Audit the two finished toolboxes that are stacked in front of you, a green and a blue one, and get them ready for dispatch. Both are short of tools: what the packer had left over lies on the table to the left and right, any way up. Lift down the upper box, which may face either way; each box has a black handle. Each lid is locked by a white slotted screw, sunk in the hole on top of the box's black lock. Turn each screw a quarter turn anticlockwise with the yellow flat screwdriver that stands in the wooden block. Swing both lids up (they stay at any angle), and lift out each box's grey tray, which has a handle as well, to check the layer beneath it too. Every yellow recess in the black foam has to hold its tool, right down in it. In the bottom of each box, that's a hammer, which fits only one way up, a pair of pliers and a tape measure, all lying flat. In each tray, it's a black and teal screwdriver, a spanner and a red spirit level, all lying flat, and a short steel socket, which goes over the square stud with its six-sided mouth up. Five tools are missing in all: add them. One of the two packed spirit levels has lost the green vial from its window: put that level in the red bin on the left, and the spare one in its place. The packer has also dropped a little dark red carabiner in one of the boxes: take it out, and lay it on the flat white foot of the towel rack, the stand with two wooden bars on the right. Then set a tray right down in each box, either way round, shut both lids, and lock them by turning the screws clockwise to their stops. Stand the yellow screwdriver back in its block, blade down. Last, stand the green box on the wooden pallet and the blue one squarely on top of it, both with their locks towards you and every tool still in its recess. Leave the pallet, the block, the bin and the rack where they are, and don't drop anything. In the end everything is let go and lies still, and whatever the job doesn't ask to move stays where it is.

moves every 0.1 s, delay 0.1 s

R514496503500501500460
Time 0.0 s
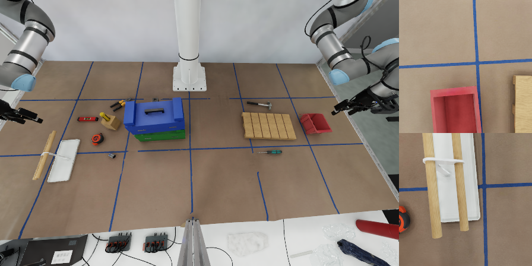C566 R303661328509600503400509498088 L698648347504600497400504500088

R529493506500502501460
R554487511500503501460
R573482515500504501490
R589478518500505502467
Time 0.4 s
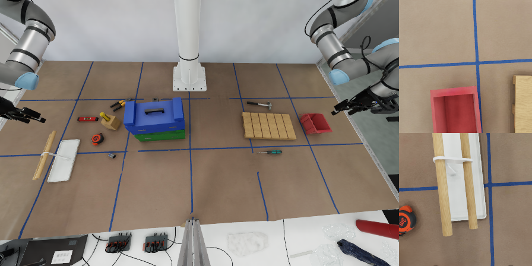C566 R309660329509600503400509499071 L698648347504600497400504500088

R598476521500506502484
R603475522499506502500
R605474523499506502500
R606474523499506502500
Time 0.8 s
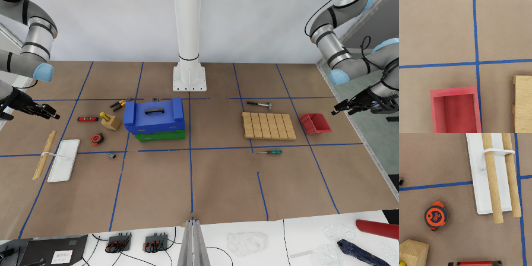C566 R332654334507600503400507504047 L698648347504600497400504500088

R607473523499506502500
R608473523500506501500
R608473523500506501500
R607473523500506501500
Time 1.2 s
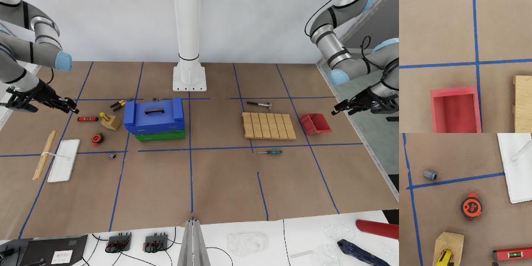C566 R357648339506600502401505509047 L698648347504600497400504500088

R607473523499506502500
R607473523499506502500
R607473524499506502500
R607473524499506502500
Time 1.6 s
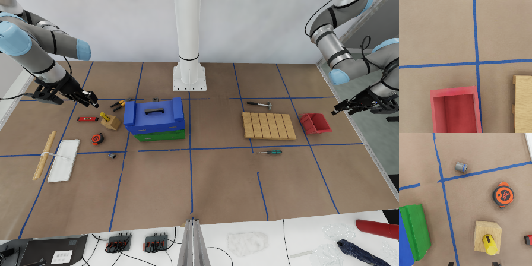C566 R383642345504600501401504514047 L698648347504600497400504500088

R607473524500506502500
R607473524500506501500
R607473524500506501500
R607472524500506501500
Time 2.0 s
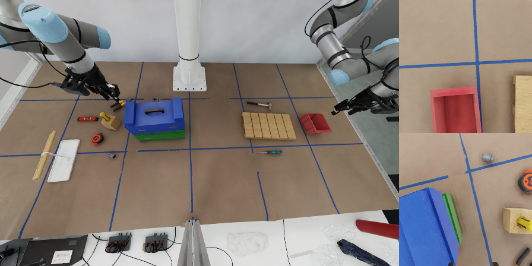C566 R412635351502600501402502519047 L698648347504600497400504500088

R607472524499506502500
R605473523499506502500
R603474522499506502500
R588478519500506502500
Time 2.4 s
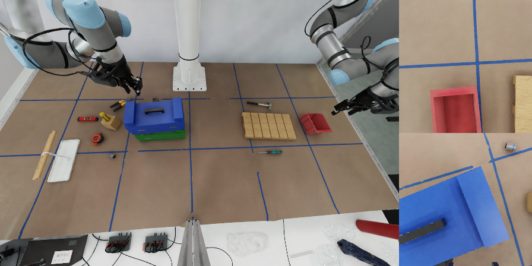C566 R434629356501600500403501524047 L698648347504600497400504500088

R574481517500505501500
R551487512500503501500
R532491508
R517495504
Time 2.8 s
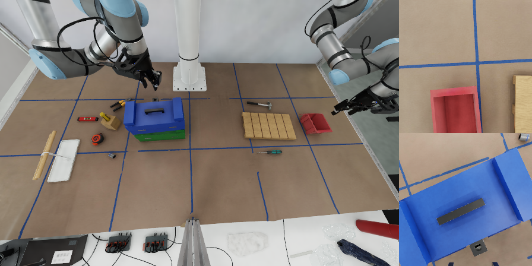C566 R453625360500600500404500528047 L698648347504600497400504500088

R509498502
R504499501
R502499501
R501500500
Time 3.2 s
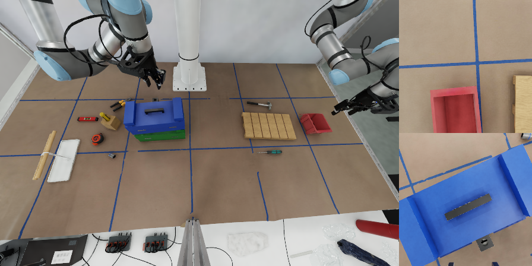C566 R456624361500600500404500528047 L698648347504600497400504500088

R501500500
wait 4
R499506495500509500500
R497511491500518500500
R495521483500534500500
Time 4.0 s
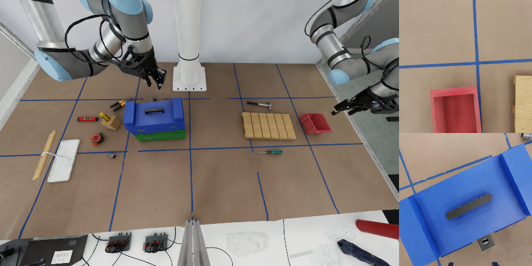C566 R456624361500600500405500530047 L698648347504600497400504500088

R493530476500547500500
R492536471500557500500
R492540467500563500500
R491541466500565500500
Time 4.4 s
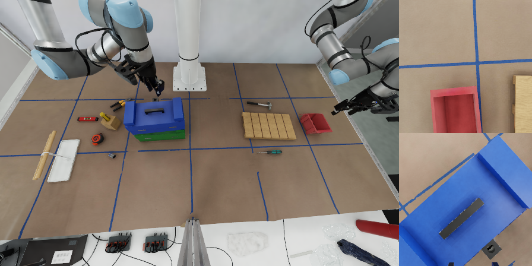C566 R455630356500600500420500560047 L698648347504600497400504500088

R491542466500565500500
R492539470500557500500
R493537475500549500500
R494534482500534500500
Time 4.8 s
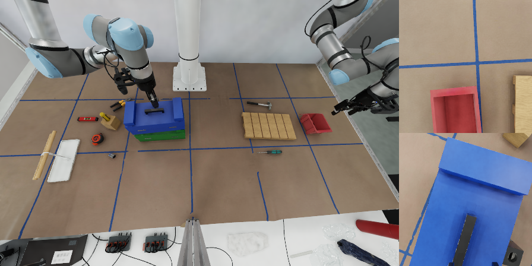C566 R454640348500600500462500592047 L698648347504600497400504500088

R496533489500522500500
R497524494500512500500
R498517497500506500500
R498510499
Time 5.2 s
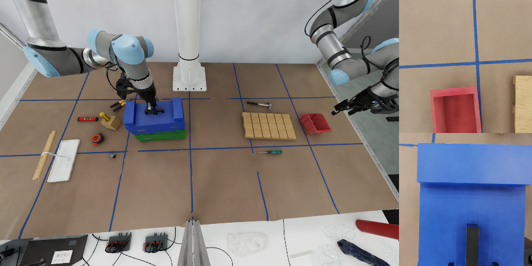C566 R453648344500600500483500599047 L698648347504600497400504500088

R498506499
R499503500
R499502500
hold
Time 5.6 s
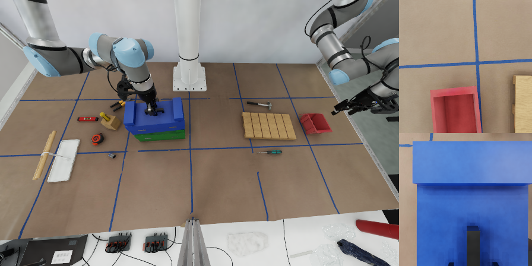C566 R453649344500600500485500599047 L698648347504600497400504500088

hold
hold
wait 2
R500499500500500500460
R500499500500500500460
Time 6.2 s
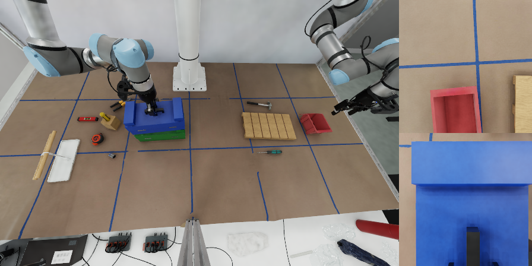C566 R452650344500600500485500599047 L698648347504600497400504500088

R500500500500500500460
hold
R500499500500500500463
R500499500500500500479
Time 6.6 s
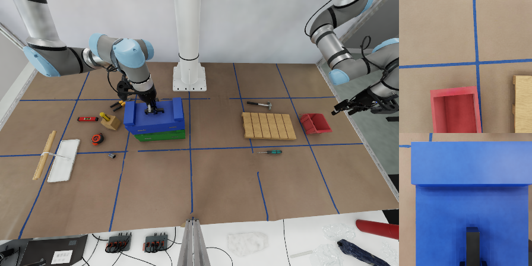C566 R452650344500600500485500599018 L698648347504600497400504500088

R500500500500500500485
R500500500500500500485
R500500500500500500485
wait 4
R500489500
R500478500
R507473501
R515469501
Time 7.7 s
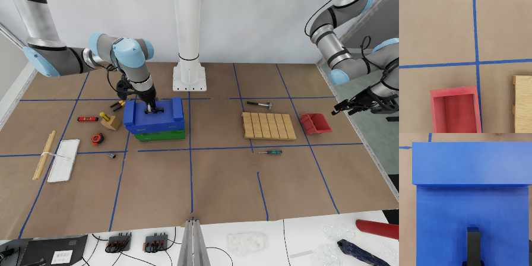C566 R452649344499600500485499599015 L698648347504600497400504500088

R536477505
R554485508499501499490
R573493511
R586499514500502500490
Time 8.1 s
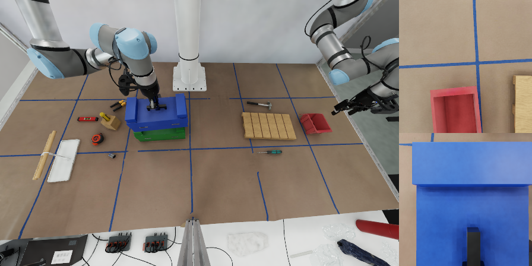C566 R459643345499600500486500599015 L698648347504600497400504500088

R594501515500503500490
R598502516
R600502516
R601502517499503499490
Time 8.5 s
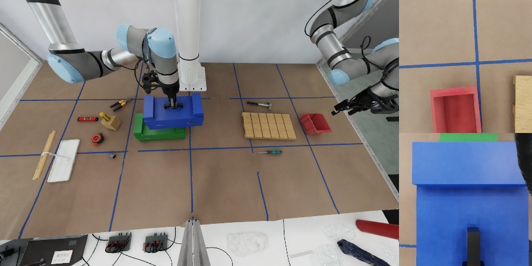C566 R480644349499600500488499599015 L698648347504600497400504500088

R602502517
R602502517499503499490
R601505517
R601508517500503499490
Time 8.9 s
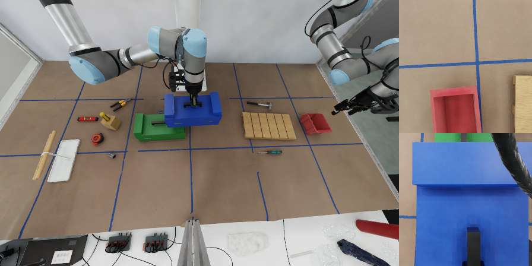C566 R503645353499600500490500599015 L698648347504600497400504500088

R591522515
R582535513500503499490
R560555510500503499490
R541572507500503499490
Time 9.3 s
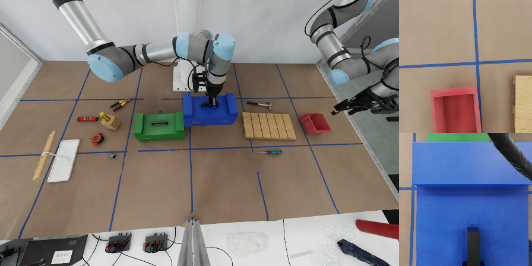C566 R527652357499600500493500600015 L698648347504600497400504500088

R524576504
R514577502
R507563501
R503551500
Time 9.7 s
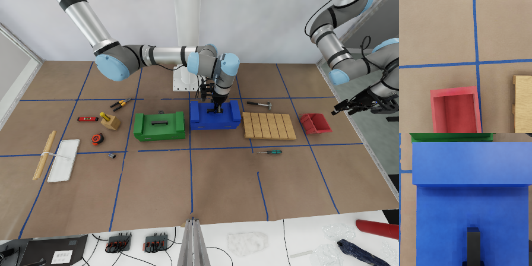C566 R533668358500600500494500600015 L698648347504600497400504500088

R502536500
R501525500
R501516500
R501509500
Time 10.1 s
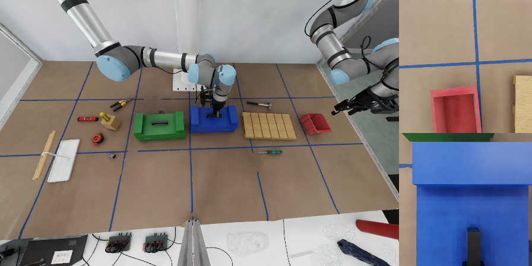C566 R533678358500600500494500600015 L698648347504600497400504500088

R501504499
R502502499
hold
hold
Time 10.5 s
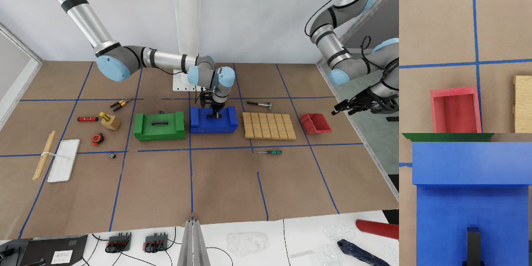C566 R533680358500600500494500600015 L698648347504600497400504500088

hold
hold
hold
R500499500499501500525
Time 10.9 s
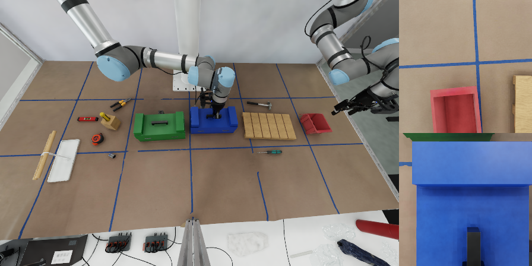C566 R533680358500600500495500600015 L698648347504600497400504500088

R500499500499501500525
R500499500500501500525
R500499501500500500525
R500499501500500500522
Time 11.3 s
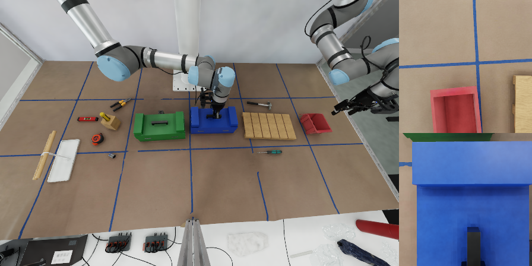C566 R533680358500600500495500600034 L698648347504600497400504500088

R500499501500500500506
hold
hold
hold
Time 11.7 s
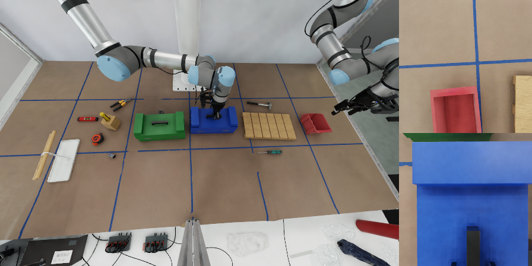C566 R533680358500600500495500600040 L698648347504600497400504500088

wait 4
R499488500
R499475500
R493469499500498500500
R487466498500495500500
R466470497500488500500
R444478497500482500500
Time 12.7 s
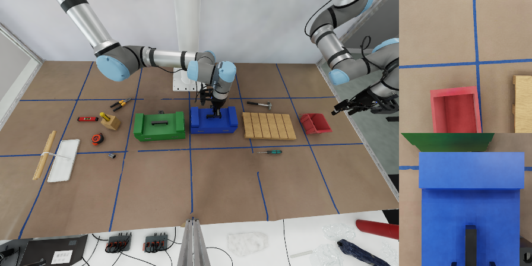C566 R532673359500600500494500600040 L698648347504600497400504500088

R423485496500476500500
R408488496500471500500
R399490495500468500500
R395490496500466500500
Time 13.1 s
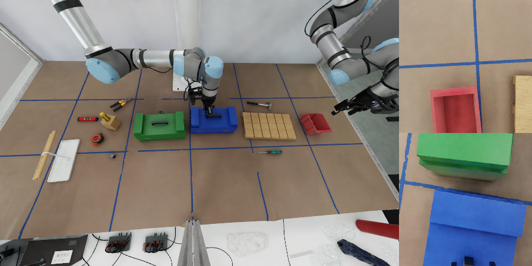C566 R513669358500600500472500596040 L698648347504600497400504500088

R392490496500466500500
R391490496500465500500
R391490496500465500500
R391490496500465500500
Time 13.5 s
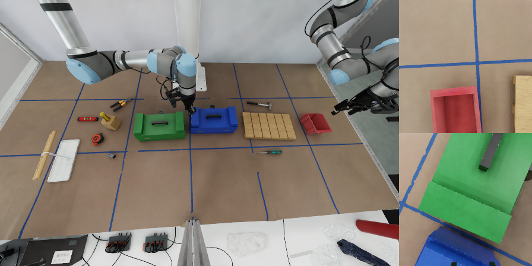C566 R487667356500600500446500584040 L698648347504600497400504500088

R391490496500465500500
R391490496500465500500
R391490496500465500500
R392490496500465500500
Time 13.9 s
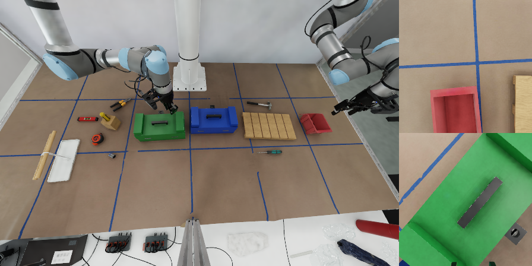C566 R461665355500600500424500565040 L698648347504600497400504500088

R392490497500465500500
R392490497500465500500
R392490497500465500500
R392490497500465500500
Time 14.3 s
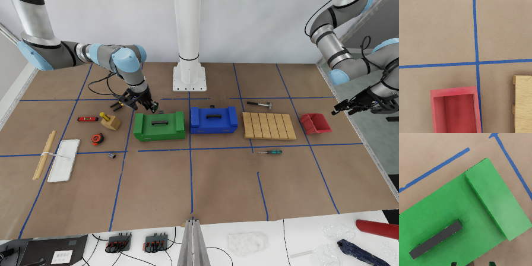C566 R438663354500600500410500543040 L698648347504600497400504500087

R392490497500465500500
R392490497500465500500
R392490497500465499500
R392490497500465499500
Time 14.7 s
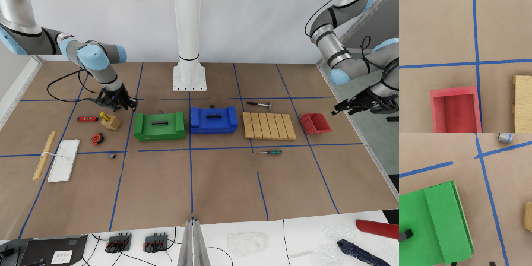C566 R412661353500600500401500515040 L698648347504600497400504500087

R395491497500466499500
R398491497500467500500
R413492498500471500500
R427493498500476500500
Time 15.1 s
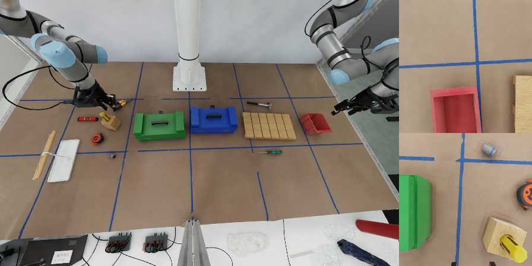C566 R383659352500600500401500483040 L698648347504600497400504500087

R450495499500484500500
R469497499500490500500
R483499499500495500500
R491500499
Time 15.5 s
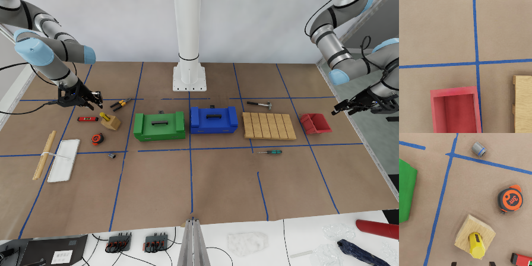C566 R373658352500600500404500471040 L698648347504600497400504500087

R496500499
R498500500
hold
hold
